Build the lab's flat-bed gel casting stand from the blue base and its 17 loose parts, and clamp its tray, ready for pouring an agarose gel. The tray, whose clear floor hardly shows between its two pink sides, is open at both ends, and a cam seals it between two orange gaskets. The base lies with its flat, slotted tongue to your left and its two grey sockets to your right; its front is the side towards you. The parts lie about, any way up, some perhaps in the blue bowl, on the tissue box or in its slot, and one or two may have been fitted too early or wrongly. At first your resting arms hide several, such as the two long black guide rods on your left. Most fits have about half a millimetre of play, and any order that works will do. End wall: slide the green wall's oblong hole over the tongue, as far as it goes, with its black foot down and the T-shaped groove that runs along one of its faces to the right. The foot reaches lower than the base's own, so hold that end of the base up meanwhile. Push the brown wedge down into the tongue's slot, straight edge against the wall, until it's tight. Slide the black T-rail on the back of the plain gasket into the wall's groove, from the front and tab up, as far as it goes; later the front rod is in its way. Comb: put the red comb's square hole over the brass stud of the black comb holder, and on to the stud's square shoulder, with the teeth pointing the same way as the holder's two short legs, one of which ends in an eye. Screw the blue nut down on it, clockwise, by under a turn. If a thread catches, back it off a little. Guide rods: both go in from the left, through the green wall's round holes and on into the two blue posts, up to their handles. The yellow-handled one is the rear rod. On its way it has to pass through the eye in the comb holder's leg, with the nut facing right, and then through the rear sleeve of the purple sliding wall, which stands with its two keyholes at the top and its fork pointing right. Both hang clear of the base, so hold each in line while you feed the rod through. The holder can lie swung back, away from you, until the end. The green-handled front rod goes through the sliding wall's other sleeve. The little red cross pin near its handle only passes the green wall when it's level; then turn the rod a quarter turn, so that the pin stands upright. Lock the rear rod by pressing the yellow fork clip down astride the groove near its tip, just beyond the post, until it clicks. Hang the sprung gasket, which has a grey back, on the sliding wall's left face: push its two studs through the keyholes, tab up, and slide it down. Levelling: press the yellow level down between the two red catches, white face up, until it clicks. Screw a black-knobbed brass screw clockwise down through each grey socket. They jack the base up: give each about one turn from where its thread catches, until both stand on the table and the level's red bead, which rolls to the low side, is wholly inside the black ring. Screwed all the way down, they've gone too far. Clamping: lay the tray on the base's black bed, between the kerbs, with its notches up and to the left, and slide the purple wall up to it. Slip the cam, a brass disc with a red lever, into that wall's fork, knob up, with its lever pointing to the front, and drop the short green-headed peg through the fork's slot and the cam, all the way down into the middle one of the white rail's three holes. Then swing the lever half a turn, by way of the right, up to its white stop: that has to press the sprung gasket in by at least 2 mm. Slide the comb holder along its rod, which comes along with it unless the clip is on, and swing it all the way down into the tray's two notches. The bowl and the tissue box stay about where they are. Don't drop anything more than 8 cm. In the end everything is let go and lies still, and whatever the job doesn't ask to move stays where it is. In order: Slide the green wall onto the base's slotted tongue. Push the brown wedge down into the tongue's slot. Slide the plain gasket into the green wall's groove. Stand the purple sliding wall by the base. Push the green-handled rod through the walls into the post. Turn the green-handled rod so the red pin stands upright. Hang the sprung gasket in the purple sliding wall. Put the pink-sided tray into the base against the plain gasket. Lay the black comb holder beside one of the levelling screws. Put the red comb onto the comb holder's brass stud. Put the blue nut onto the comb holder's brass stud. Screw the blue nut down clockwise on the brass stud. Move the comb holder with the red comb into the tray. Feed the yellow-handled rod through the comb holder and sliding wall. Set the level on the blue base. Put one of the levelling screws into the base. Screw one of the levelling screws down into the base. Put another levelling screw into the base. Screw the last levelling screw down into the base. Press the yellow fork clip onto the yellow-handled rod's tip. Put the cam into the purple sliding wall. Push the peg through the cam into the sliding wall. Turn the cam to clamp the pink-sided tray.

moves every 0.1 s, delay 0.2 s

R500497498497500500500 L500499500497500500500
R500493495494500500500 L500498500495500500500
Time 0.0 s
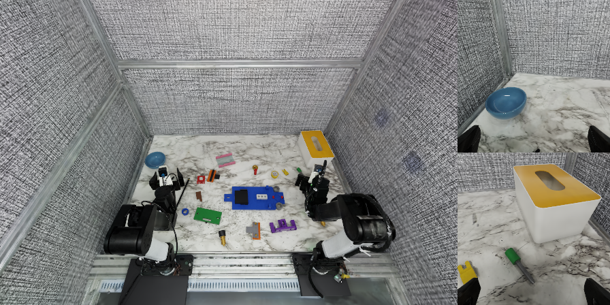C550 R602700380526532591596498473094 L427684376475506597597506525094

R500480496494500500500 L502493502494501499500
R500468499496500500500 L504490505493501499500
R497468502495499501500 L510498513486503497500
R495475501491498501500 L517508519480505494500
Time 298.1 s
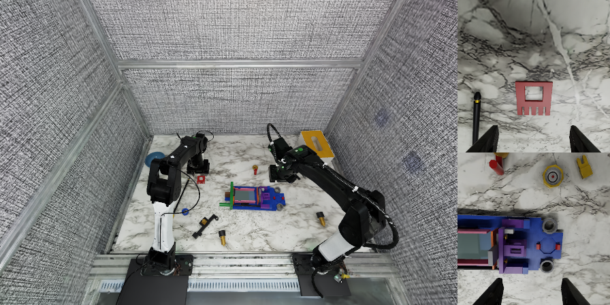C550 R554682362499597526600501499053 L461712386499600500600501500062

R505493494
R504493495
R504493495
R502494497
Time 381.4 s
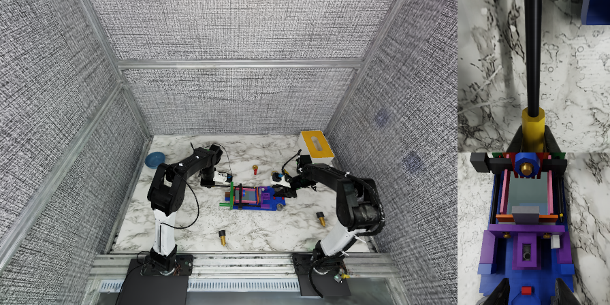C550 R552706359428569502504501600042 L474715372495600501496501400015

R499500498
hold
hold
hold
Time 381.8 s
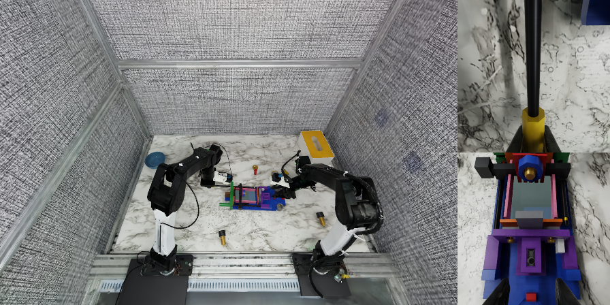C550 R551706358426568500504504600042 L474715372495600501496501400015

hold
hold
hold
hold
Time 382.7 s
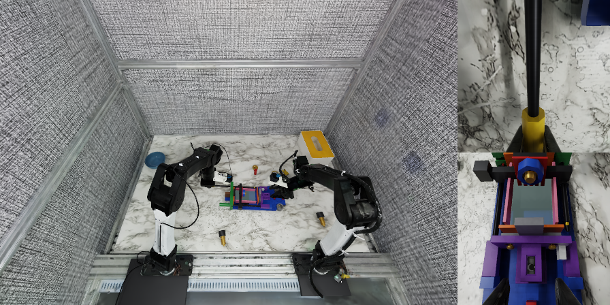C550 R547708358426567499503505600042 L474715372495600501496501400015

R495511500501501498500
R498507501
R500506500
R501505500
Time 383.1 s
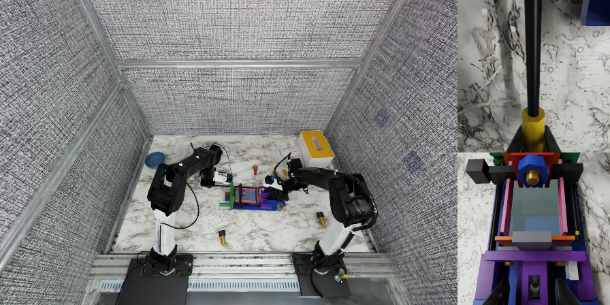C550 R544711358426567498503507600042 L474715372495600501496501400015

R502505500
R502505500
R502505500
R502505500
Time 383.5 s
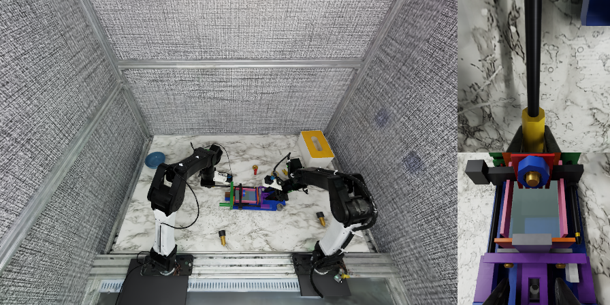C550 R544711358426567498503506600042 L474715372495600501496501400015

R501503501
hold
hold
hold
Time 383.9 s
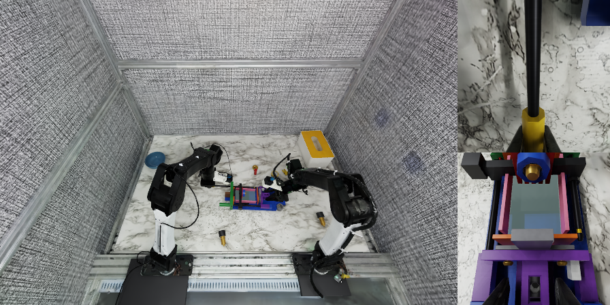C550 R544712358427569499504506600042 L474714372496600501496501400015

hold
R500499500500500501460
R500500500499500501460
R500500499499500501479
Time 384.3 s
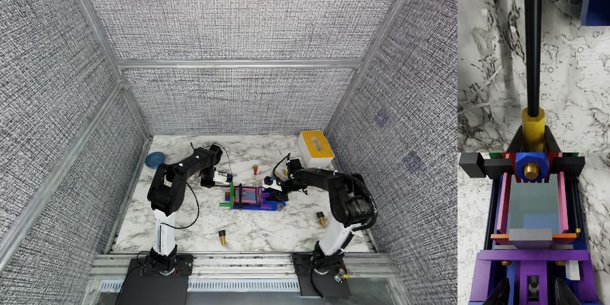C550 R544712358427569500504505600022 L474714372496600501496501400015

R500500499499500500479
R500499499499500501479
R499498500502500501490
R499498502504500501490
R499497500505500501490
R500497498505500500490
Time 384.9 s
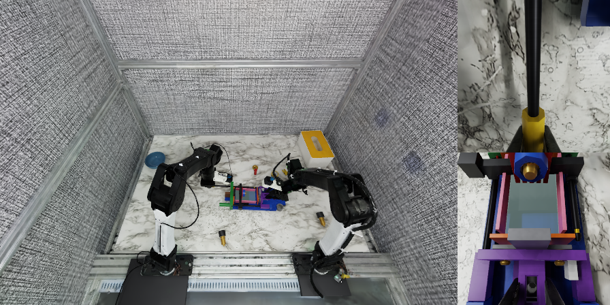C550 R544712358427568500504505600022 L474714372496600501496501400015

R500498498504500500490
hold
hold
hold
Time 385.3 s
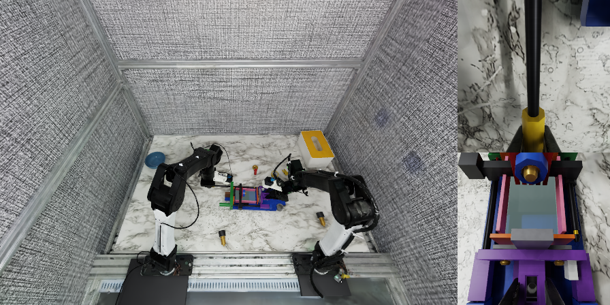C550 R544712358427568502505502600022 L474714372496600501496501400015

hold
hold
hold
hold
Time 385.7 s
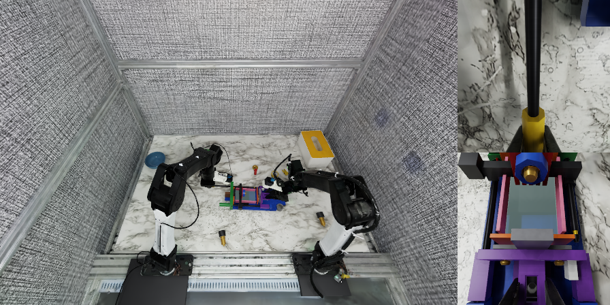C550 R544712358426568503505501600022 L474714372496600501496501400015

hold
hold
R501500500 L504498498500499501490
R501500501 L509496496
L509497496
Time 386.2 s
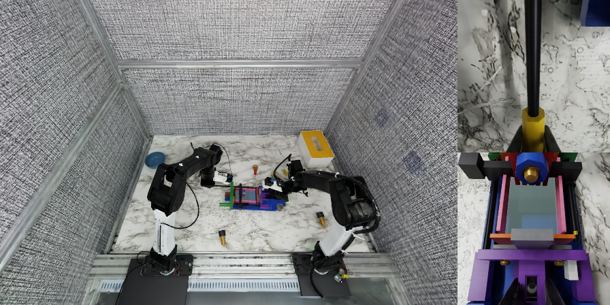C550 R544712358427568503505500600022 L474714372496600501496501400015

L506497496
R500499501 L504498497
L503498497
R499499501 L503498497
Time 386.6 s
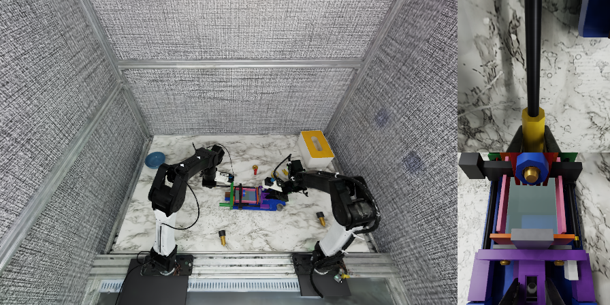C550 R544712358427568503505500600022 L476714372495600502496501400015

R499500501 L503498497
R498499501 L503498498
R498499501 L502498498
R498498501 L502499498
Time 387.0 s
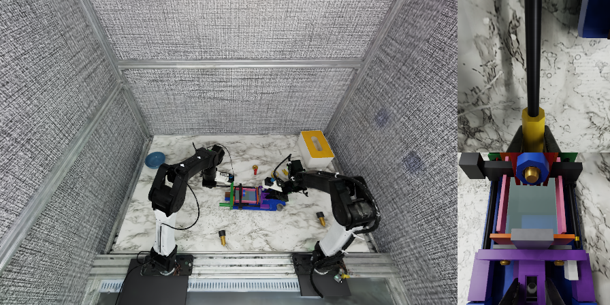C550 R544712358427568503505500600022 L476714372494600502497501400015

R497498501 L503499499
R497499501 L503499499
R496499502 L503499499
R496499502 L503500500
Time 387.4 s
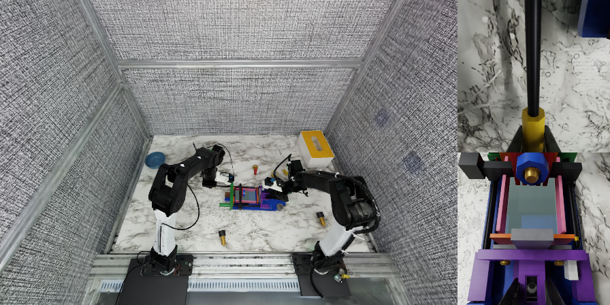C550 R544712358427568503505500600022 L475714371493600501497501400015

R496500502 L503500500
R497500502 L503500500
R497500501 L503500500
R497500502 L503500500
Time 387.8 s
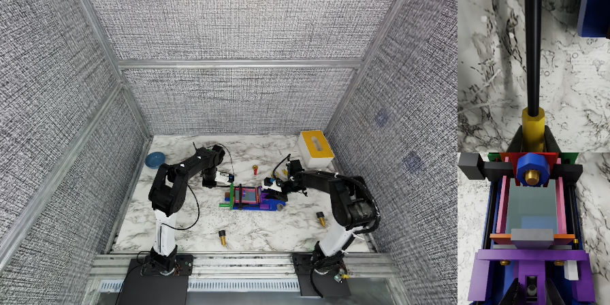C550 R543712358427568503504500600022 L475713371493600501497501400015

R498500501 L503500500
R498500501 L503500500
R498500501 L502500500
R498500501 L502501500
L502500500
L502500500
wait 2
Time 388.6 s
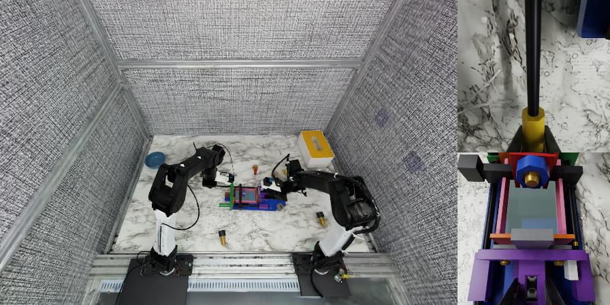C550 R543712358427568503504500600022 L476713371493600501497501400015

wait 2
R504500501 L497500499500499498490
R507500501501499500490 L491500498500498496490
R507500501 L491500498500498497490
R506500501 L491499497
R505500501 L491497498
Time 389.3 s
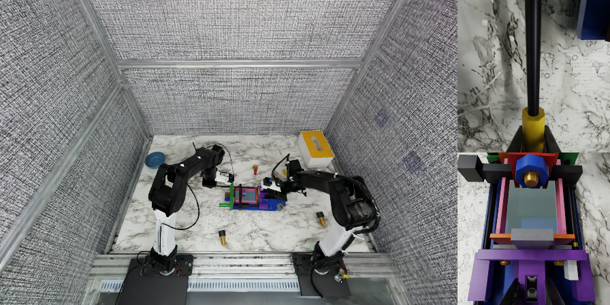C550 R543712358427568503504500600022 L476714371497600500497500400015

R505500501 L490496498
R505500501 L490496498
R505500501 L490496498
R505500501 L490496498
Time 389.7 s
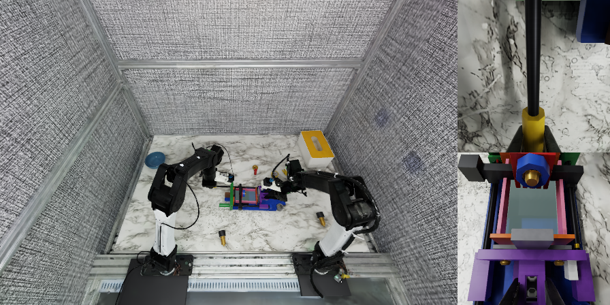C550 R543712358427568503503499600022 L476714371498600500497500400015

R503500501 L491497499
R502500502 L493497501
R502500502 L494498502
R502500502 L495498502
